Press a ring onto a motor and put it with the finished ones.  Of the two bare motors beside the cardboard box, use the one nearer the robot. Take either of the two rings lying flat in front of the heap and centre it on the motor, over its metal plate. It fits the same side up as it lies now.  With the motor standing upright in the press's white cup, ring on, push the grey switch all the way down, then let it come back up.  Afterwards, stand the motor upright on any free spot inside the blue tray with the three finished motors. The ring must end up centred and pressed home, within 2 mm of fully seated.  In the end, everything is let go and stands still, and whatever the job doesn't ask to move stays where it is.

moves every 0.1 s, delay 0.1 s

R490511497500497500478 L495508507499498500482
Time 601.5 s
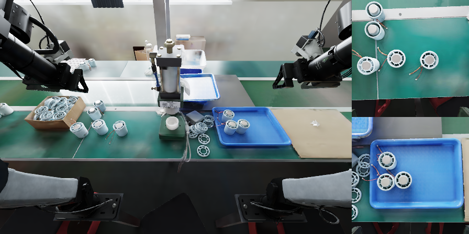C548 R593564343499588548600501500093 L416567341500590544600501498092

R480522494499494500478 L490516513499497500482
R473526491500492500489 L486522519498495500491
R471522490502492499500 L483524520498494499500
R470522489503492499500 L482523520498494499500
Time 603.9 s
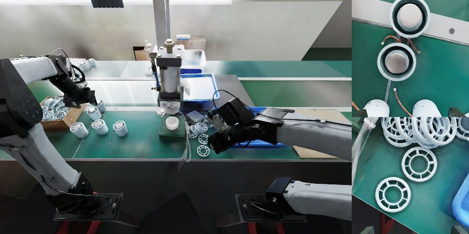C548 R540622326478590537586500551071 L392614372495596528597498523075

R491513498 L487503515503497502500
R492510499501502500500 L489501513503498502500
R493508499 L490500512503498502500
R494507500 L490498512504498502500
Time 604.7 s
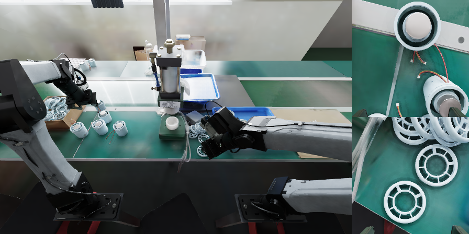C548 R536628325479590537586499551071 L390618375495596529597498524075

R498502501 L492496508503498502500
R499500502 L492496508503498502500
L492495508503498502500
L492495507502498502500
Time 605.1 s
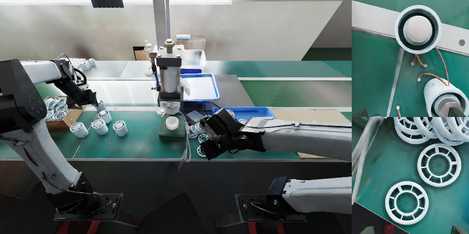C548 R536629324479591537586499551071 L389618375494595529597498524075

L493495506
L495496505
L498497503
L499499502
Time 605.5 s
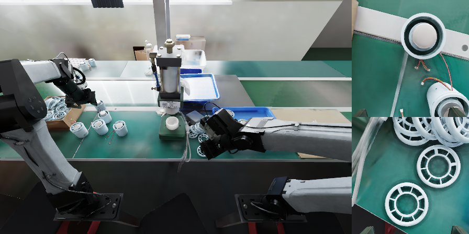C548 R536628325479590538587499550071 L388618377493595530597499526075

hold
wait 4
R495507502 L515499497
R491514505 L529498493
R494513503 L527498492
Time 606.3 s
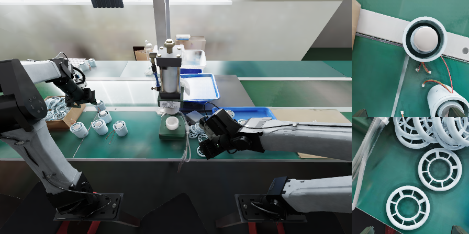C548 R533630326478589539587499550071 L389618377492595531596500527075

R497513501 L536496487
R496512503 L538492486
R497512502 L532503486
R500511500 L522513490
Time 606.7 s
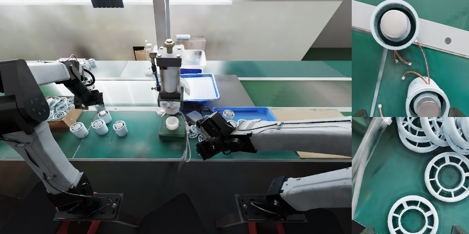C548 R532634327479590539587499550071 L398619376492595530597500526075

R500506500 L511516489
R500505500 L506515488
R500506500 L506514491
R500507499 L507516491
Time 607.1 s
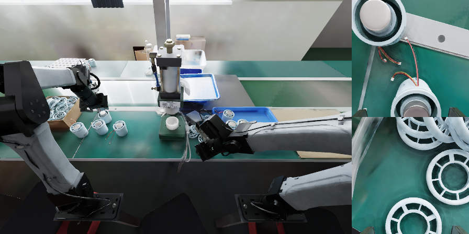C548 R532637327479590538587499550071 L400624376491594532596500527075

R501506499 L507517490
R501505499 L507516490
R500503500 L507514490497501499500
R500503500 L507515489497502499500
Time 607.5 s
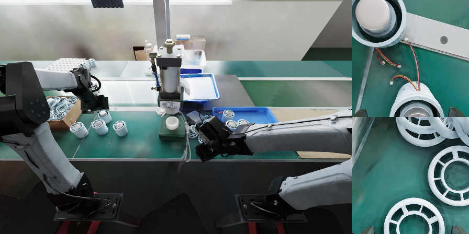C548 R532639326479590538587499550071 L400626376491594533596499528075

R500503500 L507517490497502499500
R501504500 L507519489496502499500
R501504500 L507519489496502499500
R501503500 L507517489496502499500
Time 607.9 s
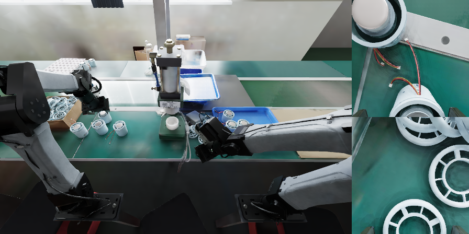C548 R532640326479590538587499550071 L400629376491594534596499528075

L507514489496502499500
L507511490496502499500
L507511490496502499500
L507511490496502499500
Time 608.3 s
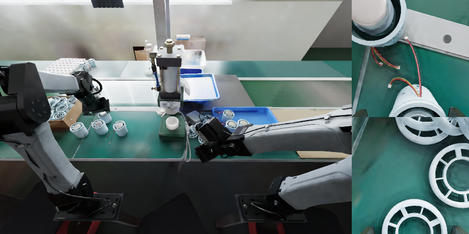C548 R532640326479590538587499550071 L401630375491594533596499528075

L507509492497502499500
L505505495
L503502498
hold
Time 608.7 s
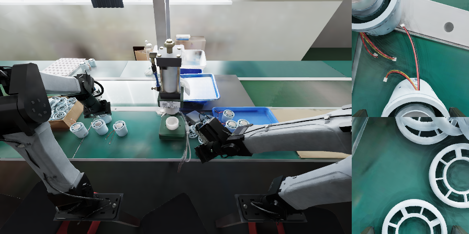C548 R532640326479590538587499550071 L402632373492595531596500527075

hold
hold
R500500500499499500477 L501500500500500500467
R500500500499499500477 L501499500500500500467
R500500500500499499489 L500499500500500500484
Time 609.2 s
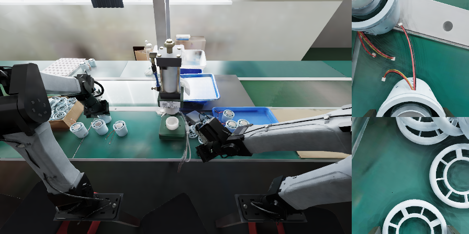C548 R532640326479590538587499550058 L402632373492595531596499527056

R500500500500499499492 L499499500500500500489
R500500500500499499492 L499499500500500500489
R500500500500499499492 L499499500500500500489
hold
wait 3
